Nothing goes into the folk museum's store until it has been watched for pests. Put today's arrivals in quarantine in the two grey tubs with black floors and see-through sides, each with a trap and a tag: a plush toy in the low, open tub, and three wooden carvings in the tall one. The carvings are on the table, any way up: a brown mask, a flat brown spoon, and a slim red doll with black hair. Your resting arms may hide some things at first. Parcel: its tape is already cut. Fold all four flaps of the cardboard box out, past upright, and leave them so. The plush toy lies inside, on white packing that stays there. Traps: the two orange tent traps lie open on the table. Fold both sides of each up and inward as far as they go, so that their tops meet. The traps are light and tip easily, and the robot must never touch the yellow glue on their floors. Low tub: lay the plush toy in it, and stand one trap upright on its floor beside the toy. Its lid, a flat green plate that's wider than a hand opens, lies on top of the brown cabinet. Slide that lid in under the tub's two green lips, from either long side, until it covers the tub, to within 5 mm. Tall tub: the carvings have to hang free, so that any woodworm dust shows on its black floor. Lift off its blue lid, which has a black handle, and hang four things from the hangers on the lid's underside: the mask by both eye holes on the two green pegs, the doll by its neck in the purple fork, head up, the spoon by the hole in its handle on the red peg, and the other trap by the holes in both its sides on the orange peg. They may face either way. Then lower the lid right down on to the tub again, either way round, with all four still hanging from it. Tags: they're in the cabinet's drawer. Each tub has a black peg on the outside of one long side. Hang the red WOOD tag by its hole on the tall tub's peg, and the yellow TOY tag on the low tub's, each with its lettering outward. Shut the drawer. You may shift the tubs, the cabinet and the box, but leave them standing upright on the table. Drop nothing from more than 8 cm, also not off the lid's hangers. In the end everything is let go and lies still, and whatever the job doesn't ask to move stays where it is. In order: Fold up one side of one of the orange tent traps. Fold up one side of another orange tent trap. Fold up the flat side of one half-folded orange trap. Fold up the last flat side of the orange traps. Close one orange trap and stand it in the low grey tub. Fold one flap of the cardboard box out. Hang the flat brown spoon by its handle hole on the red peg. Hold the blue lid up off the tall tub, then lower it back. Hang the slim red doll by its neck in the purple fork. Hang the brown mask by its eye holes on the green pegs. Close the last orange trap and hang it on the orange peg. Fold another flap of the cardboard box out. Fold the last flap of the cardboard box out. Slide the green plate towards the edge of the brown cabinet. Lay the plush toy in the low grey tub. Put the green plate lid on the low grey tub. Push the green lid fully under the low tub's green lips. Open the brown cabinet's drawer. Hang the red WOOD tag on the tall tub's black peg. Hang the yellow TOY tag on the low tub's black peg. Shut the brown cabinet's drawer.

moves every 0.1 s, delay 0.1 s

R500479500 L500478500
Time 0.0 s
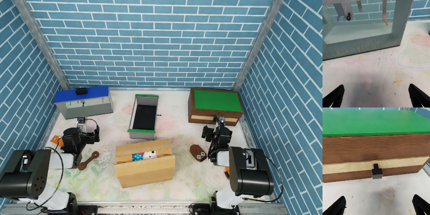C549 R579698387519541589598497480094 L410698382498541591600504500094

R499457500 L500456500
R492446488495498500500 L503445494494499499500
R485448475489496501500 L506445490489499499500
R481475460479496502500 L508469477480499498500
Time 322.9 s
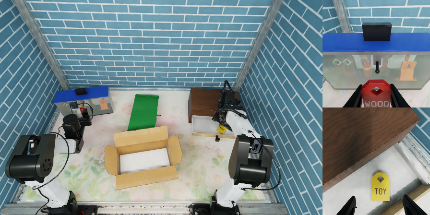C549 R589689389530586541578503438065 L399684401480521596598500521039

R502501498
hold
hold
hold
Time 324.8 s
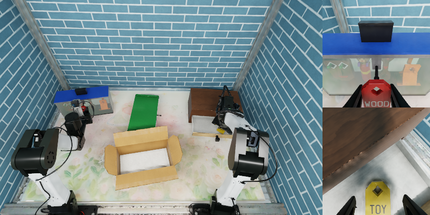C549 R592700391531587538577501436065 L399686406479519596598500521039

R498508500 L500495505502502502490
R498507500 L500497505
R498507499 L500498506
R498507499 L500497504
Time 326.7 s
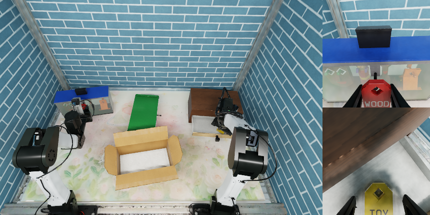C549 R592702391530587539578501437065 L399685409481517597598502519039

L498501508
L499502507
L499503506
L499504503
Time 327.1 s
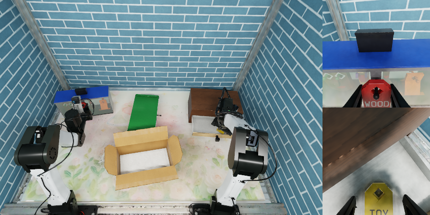C549 R592702391530587539578501437065 L398685411481516597598501520039

L500504501
L500503500
L500503500
L501503500
L500503500
L500503499
L500502500
L500502499
L500502499
L500502499
L500502499
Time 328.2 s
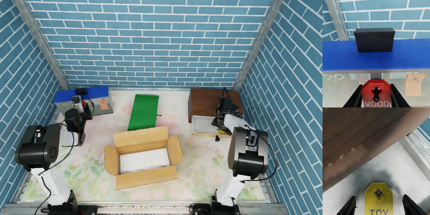C549 R592702391530587539578501437065 L398685412481517597598501519039

hold
hold
hold
hold
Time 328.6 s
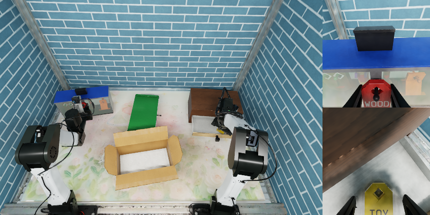C549 R592702391530587539578501437065 L398686412481517597598501519039

hold
R500500500500500500460 L500500500500500500515
R500499500500500500460 L500500500500500500515
R500500500500500500460 L500500500500500500514
R500499500500500500463
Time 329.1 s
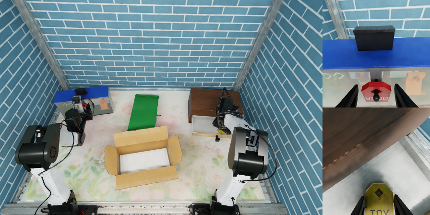C549 R592702391530587539578501437039 L398686412481517597598501519053

R500499500500500500463
R500499501500500500463
hold
hold
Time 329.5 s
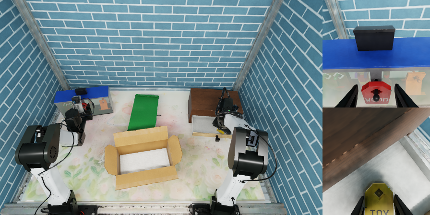C549 R592702391530587539578501437039 L398686412481517597598501519053

hold
hold
hold
hold
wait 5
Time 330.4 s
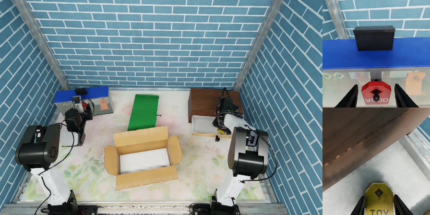C549 R592702391530587539578501437039 L398686412481517597598501519053

hold
R500485501 L502499493
R500470501 L504498485
R496458496504501502490 L510496473500500499500
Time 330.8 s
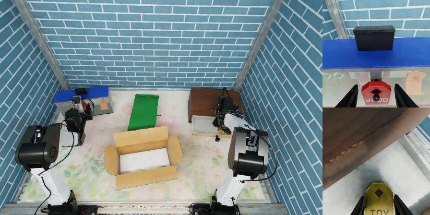C549 R592701391530587538578501437039 L398686411481518596598502519053

R492451490506501505490 L514489465501501498500
R489453484507502507490 L515482465503501497500
R484456484509503510490 L527478477503503493500
R480461484510503512490 L536481486502506489500
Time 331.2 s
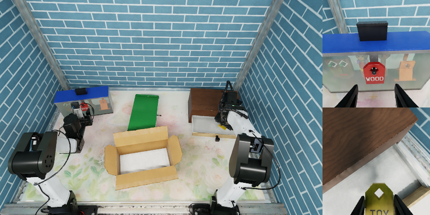C549 R590686388527586544577508437039 L402683401483518597599500517053

R477464483511503514490 L543485492500507485500
R482475488508503511490 L530493493499505488500
R481482494509503511490 L529492495498505487527
R478488500509504512490 L531488496498506486527
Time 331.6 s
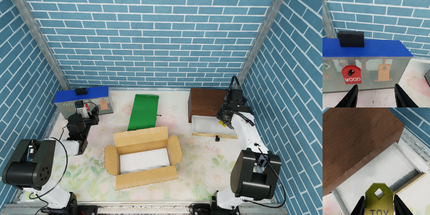C549 R586676385521584551574520436039 L413679400492518598599490510059

R474487504511504513490 L540480498499508484514
R478488504510503511490 L532478499501506487500
R478488511512503510490 L531477500501506486500
R477489517514504511490 L533479500499507486500
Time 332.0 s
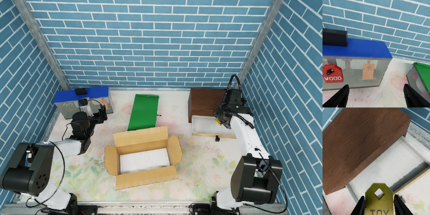C549 R580672385515582556569532435039 L423675400501519598597477503079

R473489523516504512490 L540475500499509484500
R478490520514504510490 L534476500500507487500
R478487522515505510490 L534476498499507486500
R475487523516505511490 L536478496498507486500
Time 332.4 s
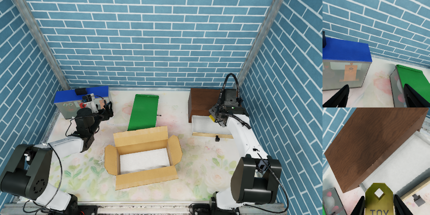C549 R573671390510577563563544436039 L434669401511520597594466496079

R470487525517505512490 L542475495497509484500
R477490520514504510490 L533477495499507487500
R477487518515505510490 L533477493498507487500
R476485517515506511490 L534479490496508486500
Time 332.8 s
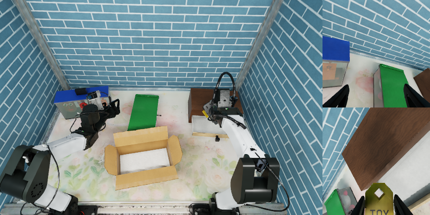C549 R565669395505571570557556440039 L444664400521520596588454490079

R471483516516506512490 L542475488496509485500
R479483513515505510490 L533477490497507487500
R482480509515506510490 L531475487497507487500
R483477505516507511490 L530475485496507487500
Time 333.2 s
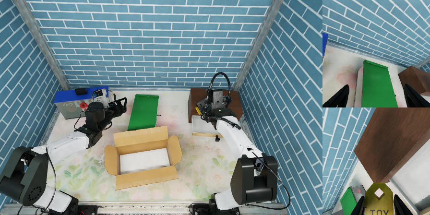C549 R557668397500566575550565443039 L455660398530521593582445485079

R477471503518507512490 L536470482496508485500
R482472503516506511490 L530471484497507487500
R484471502516506511490 L528470483497507487500
R486472499516507512490 L526469481496507487500
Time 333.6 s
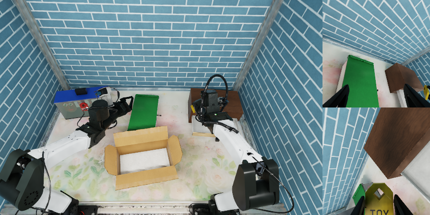C549 R550663397497558582539576448039 L465654394540520589573434482079

R482471496517506513490 L531465478496508486500
R485473497516505511490 L526467480497507488500
R487471499516506511490 L524467479497507488500
R487472500517507512490 L524467478496507487500
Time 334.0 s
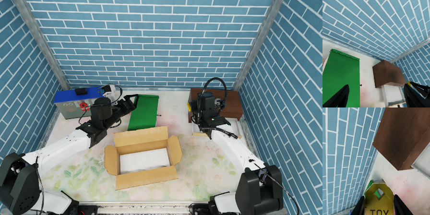C549 R545658395495550587530583454039 L473646389548518586564426479079

R484472498518507513490 L528464475495508486500
R488474499516506511490 L523467479496507488500
R489472500517506512490 L523467478495508488500
R488471502518506513490 L524469477493508488500
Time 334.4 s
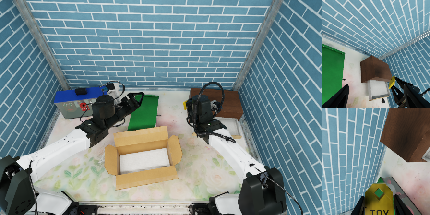C549 R539655394494541591521590461039 L481638384556516581554419478079

R484471501519506514490 L530468473492509487500
R488474501516505512490 L524473477494508489500
R487472502518506513490 L526477477492508489500
R485472502519506514490 L528481477489508490500
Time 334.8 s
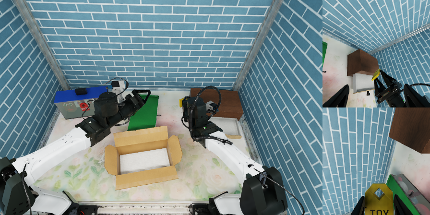C549 R534651393494531595511595470039 L489631379564515575544412480079

R481473501519505514490 L534480475488509489500
R475469499521505517490 L526487482490507492500
R471467498523506520490 L515500491492503496500
R480473498518505516490 L506507497494501499500
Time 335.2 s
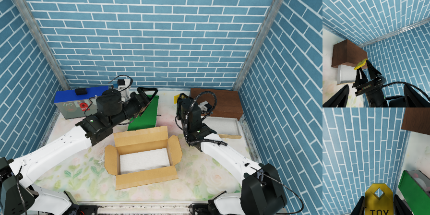C549 R526645393493518598500598482039 L497624373571513570534408482079

R483471494518505517490 L504506498496501500500
R487468490517505517490 L504502498
R484469488517504517490 L504501498
R484474487515503516490 L504500498
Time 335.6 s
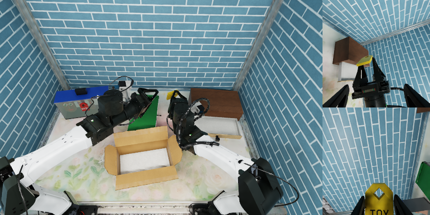C549 R517637390493501600485599498039 L497626373571516569534407486079

R491479489512503514490 L503498498
R495482490510503512490 L502498499
R497485490508503511490 L500498500
R497489491507502509490
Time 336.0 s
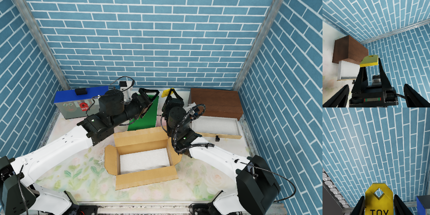C549 R514633388495493600476597505039 L498626372571516568534407487079

R496491492506501508490
R496492493506501507490
R496493493505501507490
R495494493505501506490
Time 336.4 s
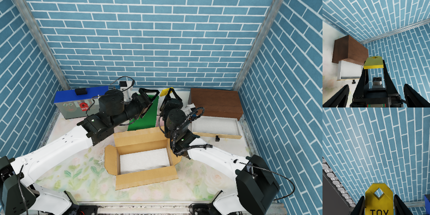C549 R513630386497489599470595510039 L498626372571516568534407486079

R497495495504501505490
R499496497504500504490
R501497498503500504490
R501497498503500503490
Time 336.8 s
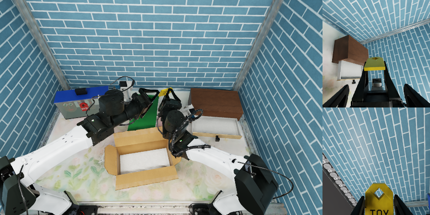C549 R512629385497487599468594511039 L498626372571516568534407486079

R500498498503500503490
R500498498503500503490
R500500498
R500502498
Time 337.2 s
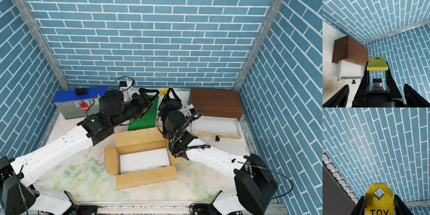C549 R512628385498485599466593514039 L498626372571516568534407486079

R499502499
hold
hold
hold
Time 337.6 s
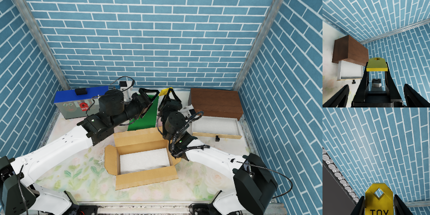C549 R512628384498484599465593514039 L498626372571516568534407486079

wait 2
L506501504
L511502508
L514502512
L515500512
L510496507
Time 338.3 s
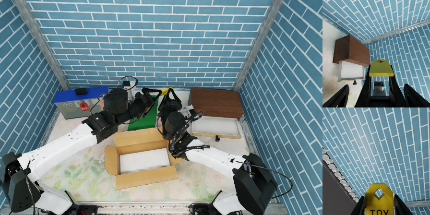C549 R512628384498484599465593514039 L501628375571518568535407488079

L509493505
L508492504
L509492505
L507494503
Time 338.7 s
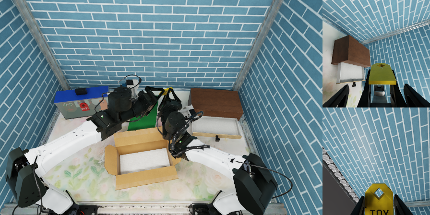C549 R512628384498484599465593514039 L504628378571518568535407487079

L507496503
L508495503
L509495504
L509495504
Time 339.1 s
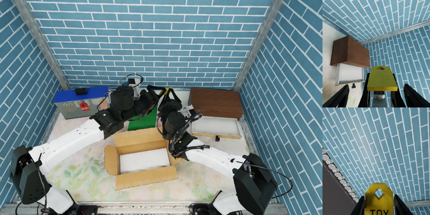C549 R512628384498484599465593514039 L505629380571518568535407487079

L506495502
L504494500
L503494498
L503494498
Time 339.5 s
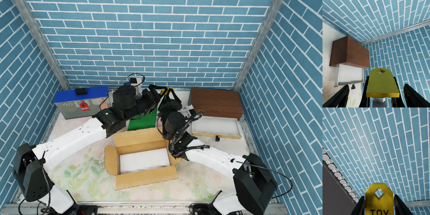C549 R512629384498484599465593514039 L506629380571518568535407488079

L503494498
L502494499
L501496500
hold
hold
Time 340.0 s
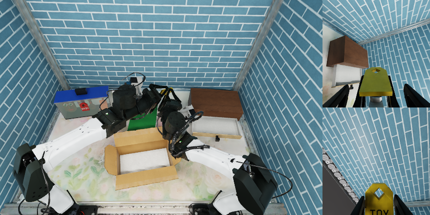C549 R512629384498485599466593514039 L507627380572516568534407486079

hold
hold
L499501501499500501460
L500501501499500501460
L499501501499500501460
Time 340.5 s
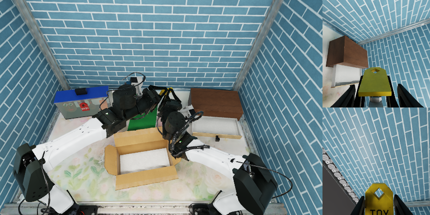C549 R512629384498484599465593514039 L507627380572516568534407486051

L499500500500500500460
L499500500500500500462
L499500500500500500462
R500500500500500499517 L499500500500500500462
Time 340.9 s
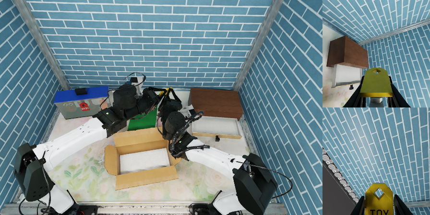C549 R512629384498484599465593514039 L507628380572516568534407486039

R500500500500500499517
R500501492500500499515
R500502484
R502503478
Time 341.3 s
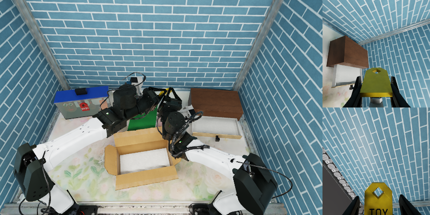C549 R511630383497486599467594513054 L507628380572516568534407486039

R506498477
R508495480501502502500
R509493484502502503500
R510494487502503503500
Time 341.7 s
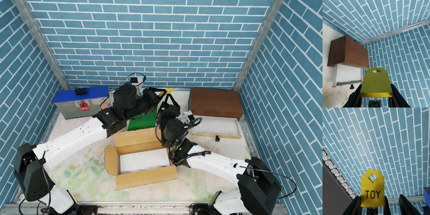C549 R510631377495486599468594512054 L507628380572517568535407487039

R509496488502503502500
R508495488502502503500
R508494488502502503500
R509492489503502504500
